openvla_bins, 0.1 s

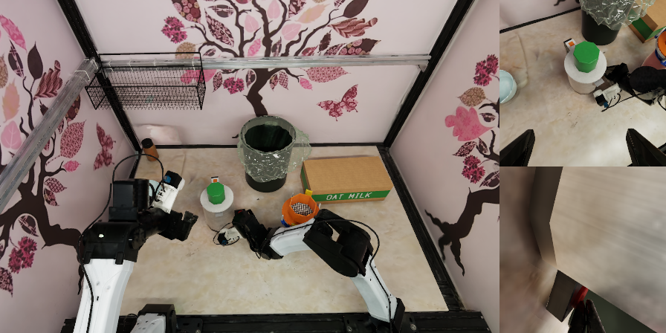R -25 177 990, -27 -31 91, -42 -81 -40, 0. L -187 122 705, 30 -2 96, 91 30 -28, 91. Camera 905, -1 -65 -76

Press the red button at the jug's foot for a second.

128 128 128 128 128 128 0 128 128 128 128 128 128 252
